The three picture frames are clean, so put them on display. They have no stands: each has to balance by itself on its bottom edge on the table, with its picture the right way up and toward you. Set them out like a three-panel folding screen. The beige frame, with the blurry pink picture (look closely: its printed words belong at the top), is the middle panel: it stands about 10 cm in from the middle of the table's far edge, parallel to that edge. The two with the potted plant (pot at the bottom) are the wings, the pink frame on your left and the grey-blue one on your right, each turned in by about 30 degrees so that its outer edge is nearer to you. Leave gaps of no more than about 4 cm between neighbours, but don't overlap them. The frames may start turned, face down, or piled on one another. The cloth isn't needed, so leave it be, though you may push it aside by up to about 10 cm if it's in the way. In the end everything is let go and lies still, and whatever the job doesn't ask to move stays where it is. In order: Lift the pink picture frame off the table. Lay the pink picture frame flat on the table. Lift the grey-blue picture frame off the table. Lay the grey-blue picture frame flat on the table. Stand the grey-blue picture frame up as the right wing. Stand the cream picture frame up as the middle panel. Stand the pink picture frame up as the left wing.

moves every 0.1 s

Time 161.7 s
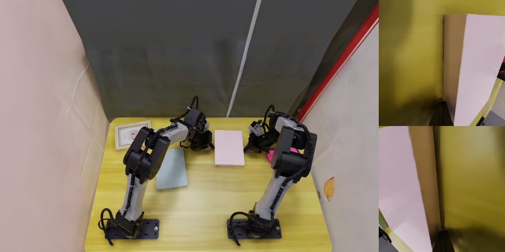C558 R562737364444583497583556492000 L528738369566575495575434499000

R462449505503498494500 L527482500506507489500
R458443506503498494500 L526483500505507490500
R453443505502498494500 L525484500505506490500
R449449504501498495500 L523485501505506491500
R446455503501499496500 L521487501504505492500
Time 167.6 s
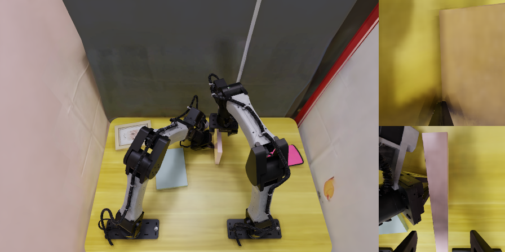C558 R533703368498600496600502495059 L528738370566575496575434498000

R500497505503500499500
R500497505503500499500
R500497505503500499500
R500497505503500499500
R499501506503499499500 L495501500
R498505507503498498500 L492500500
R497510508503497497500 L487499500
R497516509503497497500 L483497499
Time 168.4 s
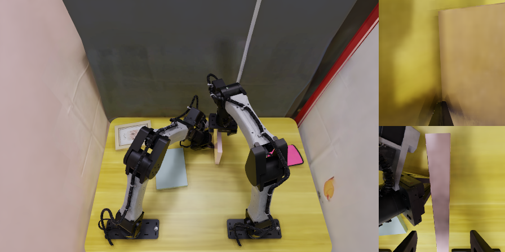C558 R532703368499600497600501496059 L528738370566575496575434496000

R498521509503497498500 L478494499
R500524507502498498500 L474492499
R500522507502498498500 L473490497
R500518508502498499500 L476487494
R500515507503498499500 L478485492498500502500
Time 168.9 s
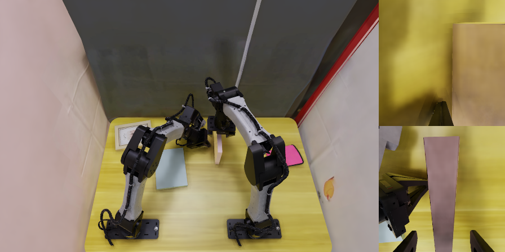C558 R532709368500600497600499496059 L524738372567574497574433496000

R500513506 L480483492497500502500
R500513504 L482481491
R500511505 L483479492
R500511504 L484477493
R500509504 L487477493
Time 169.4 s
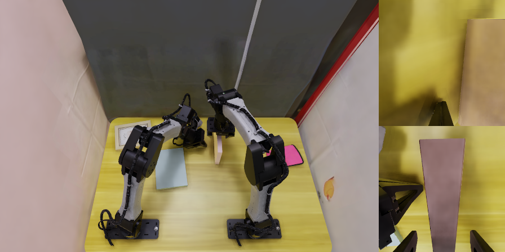C558 R532712369500600497600499496059 L519738371564576496576436497000

R500507504 L491478494
R500506504 L493478495
R500506503 L494477495
R501506503501498499460 L495477495
R501505503501498499460 L495477495
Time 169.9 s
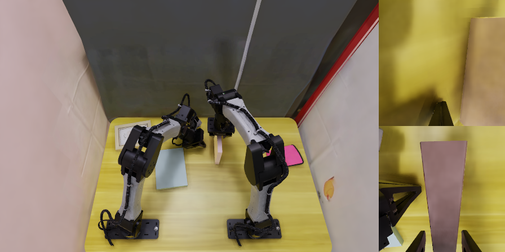C558 R531712369500600498600500496040 L519738371564577495577436497000

R501505503501498499460 L495477495
R501506503501499499480 L495477495
R501506503501499499482 L494477495
R501506503501499499482 L496479497501500497500
R501506503501499499482 L498484498501500497500
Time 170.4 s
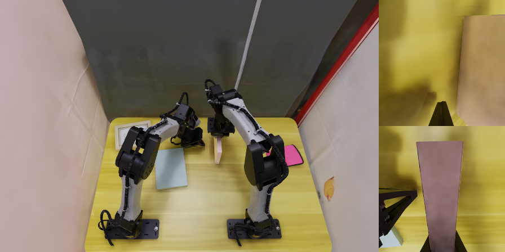C558 R532712369500600498600500497018 L517734371564577496577436498000

R501506503 L500490497
R501505503 L500493496
R501505502 L500492496
R501505502 L500492497
R501505502 L500492497
R501505502 L501492497
R501505502 L501492497
R501505502 L501492497
R501505502 L501492497
R501505502 L501492498
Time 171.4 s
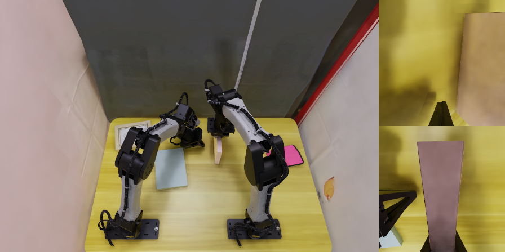C558 R531712369501600498600499497018 L517734370564577495577436498000

R501505502 L501492498
R501505502 L501492499
R501505502 L501493499
R501505502 L501494499
R501505502 L501494499
R501505502 L501494499
R501505502 L501494499
R501505502 L501494499
R501505502 L501495499
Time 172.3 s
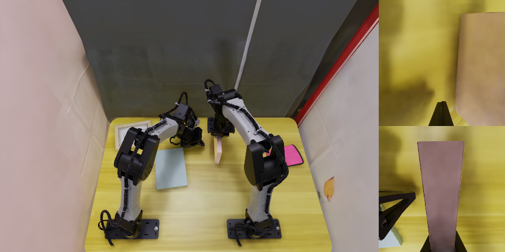C558 R531712369501600498600499497018 L517733370564577496577436498000

R501505502 L502497498
R501505502 L501499499
R501505502 L501500499
R501505502
R501505502
R501487500 L487483498501499499500
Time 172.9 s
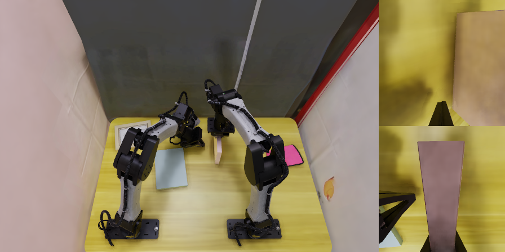C558 R531712369501600498600499497018 L517732370565576495576435498000

R500469499501499499490 L474465496
R501462496503496497490 L463462493501498499500
R503457490505494496490 L460469490501498499500
R506459481505492494490 L460484484
R507463481504494496490 L473498483496501500500
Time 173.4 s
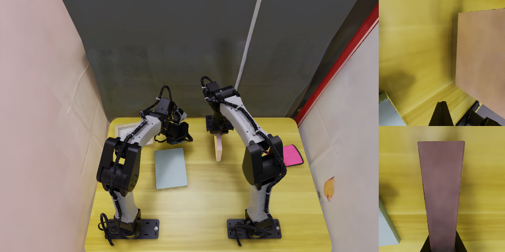C558 R531707370506600501600494502018 L502719368567574502574433499000

R509460479507493495490 L474502482496501500500
R511460477508491494490 L471501480497501500500
R513461473509489492490 L464497478497500499500
R512467476507491494490 L473495485
R514473476506491493490 L474496483
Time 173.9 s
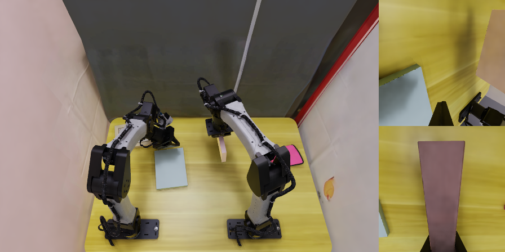C558 R532700365513599509598486512018 L489717363567574502574433502000

R515478476506491491490 L474499478498501499500
R515480474507490489490 L466500472497500499500
R512479481507492492490 L474499479497500500500
R513480485508492492490 L476497479498500499500
R515483486508492491490 L475498475
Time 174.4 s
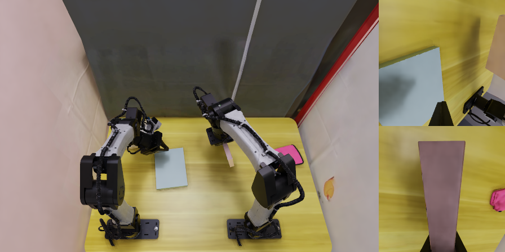C558 R535700358522597512595476521018 L479716357567574504574432504000

R515486482508490489490 L468498470497499498500
R511484488509492493490 L476498476497499499500
R511483491510492492490 L478503475497500498500
R513485493510492491490 L477508473498499498500
R514487490510490489490 L470511469498497497500
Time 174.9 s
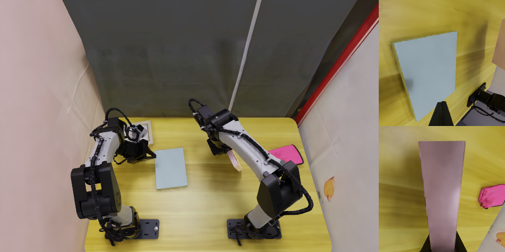C558 R539702351534592518587462532018 L465717348568573508573432508000

R515487490509489489490 L477522475498498498500
R515486491510488489490 L489532483
R515485494511489489490 L496540488498503498500
R515486494512487487490 L497532496
R516486495512485485490 L497521501
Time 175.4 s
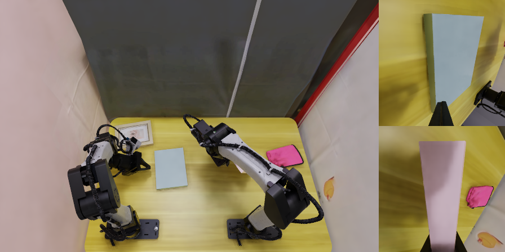C558 R543704346543586526575449542018 L460726341569572508571430511000

R516486495513483484490 L499510504
R515485497514482484490 L500507503
R514489499515481485490 L500507501
R513493500516481486490 L501507500
R510502502516484488490 L501507499
